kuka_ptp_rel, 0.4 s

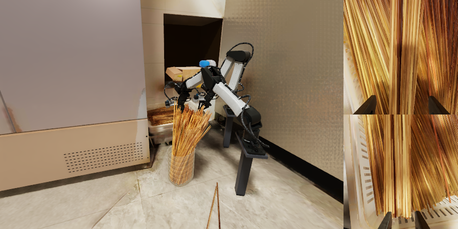R joints -34 79 14 2 -17 -55, 221 -320 274, 52 0 -86, 37 -90 22, 28. L joints -50 151 123 -34 -6 -75, 406 -221 273, 38 -28 -88, 36 -83 42, 63. Camera 252 908 681, 15 -92 -35, -99 -16 0

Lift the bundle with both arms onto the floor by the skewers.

R: PTP_REL {A1 0.04, A2 -0.06, A3 0.26, A4 -0.54, A5 0.16, A6 -0.09}
R: GRIP(28.3)
L: PTP_REL {A1 -0.11, A2 -0.31, A3 -0.74, A4 0.64, A5 -0.22, A6 -0.06}
L: GRIP(62.1)
